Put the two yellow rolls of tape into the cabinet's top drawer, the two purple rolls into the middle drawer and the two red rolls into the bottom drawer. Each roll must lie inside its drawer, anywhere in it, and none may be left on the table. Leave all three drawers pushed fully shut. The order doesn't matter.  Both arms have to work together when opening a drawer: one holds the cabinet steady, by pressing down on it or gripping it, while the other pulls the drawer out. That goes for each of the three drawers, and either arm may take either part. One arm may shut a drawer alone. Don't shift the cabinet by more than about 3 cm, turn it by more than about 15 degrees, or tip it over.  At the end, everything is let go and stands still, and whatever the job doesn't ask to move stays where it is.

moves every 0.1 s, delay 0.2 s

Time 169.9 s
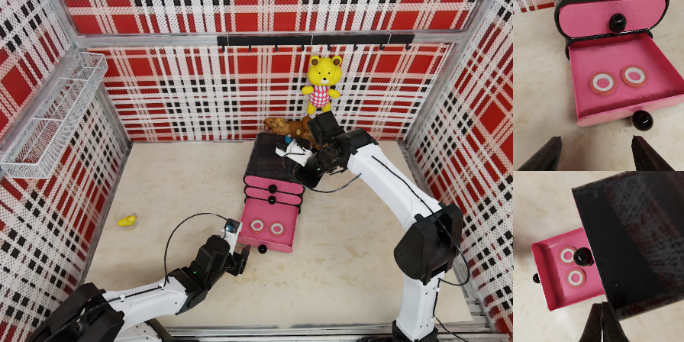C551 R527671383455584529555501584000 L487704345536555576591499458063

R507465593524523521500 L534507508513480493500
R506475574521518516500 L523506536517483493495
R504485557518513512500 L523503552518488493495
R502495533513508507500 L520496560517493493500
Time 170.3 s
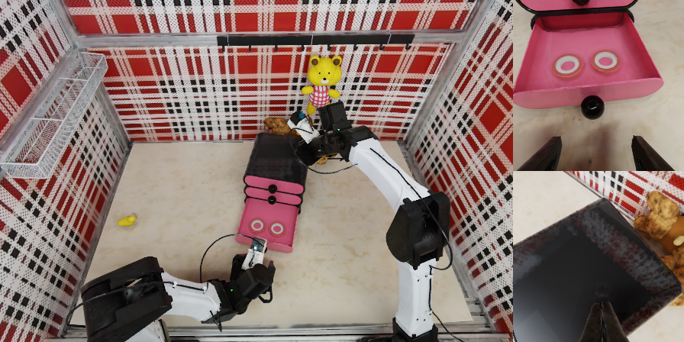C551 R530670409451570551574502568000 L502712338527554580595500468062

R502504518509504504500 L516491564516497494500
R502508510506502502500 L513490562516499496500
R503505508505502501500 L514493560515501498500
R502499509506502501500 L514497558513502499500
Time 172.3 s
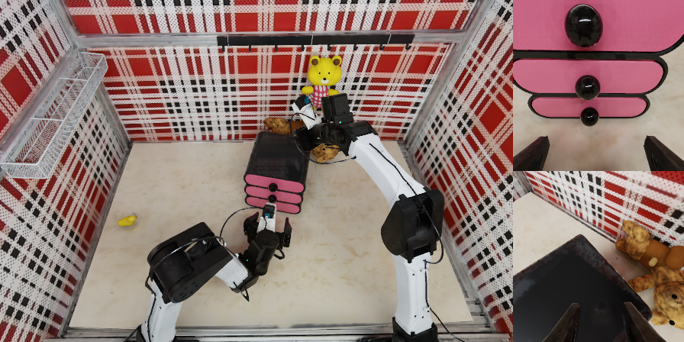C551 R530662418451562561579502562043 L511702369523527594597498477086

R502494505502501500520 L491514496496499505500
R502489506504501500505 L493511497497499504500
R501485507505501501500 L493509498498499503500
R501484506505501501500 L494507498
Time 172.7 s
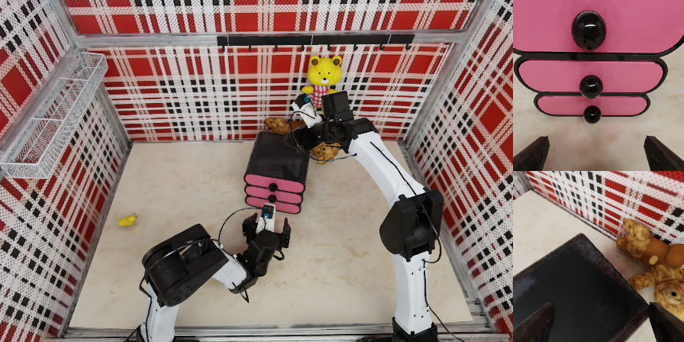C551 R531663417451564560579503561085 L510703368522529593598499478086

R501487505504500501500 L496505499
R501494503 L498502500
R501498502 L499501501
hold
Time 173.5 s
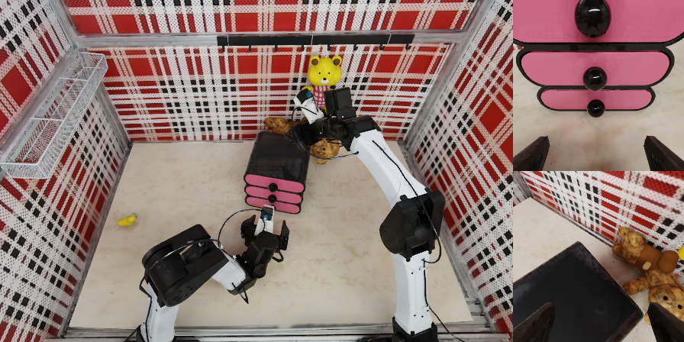C551 R531659419451561563579501561085 L509704367520530593598501478086

hold
R499502500
R499502500
R499502499
hold
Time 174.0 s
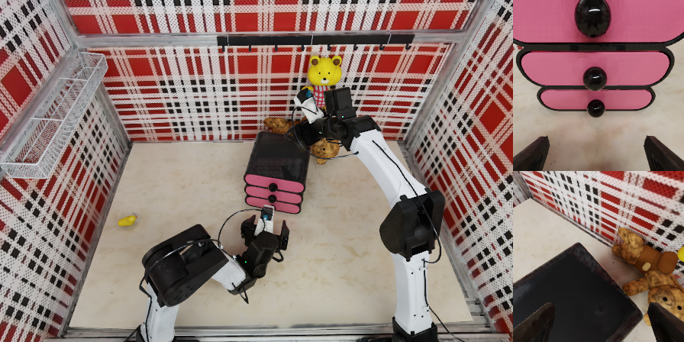C551 R531659419451561563579501561085 L509704367520530593598501478086

hold
hold
hold
hold
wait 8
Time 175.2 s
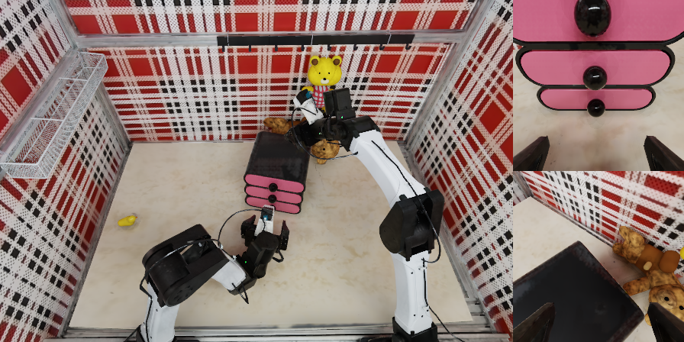C551 R531660419451561562579501561086 L509705367520531593598501478086

done
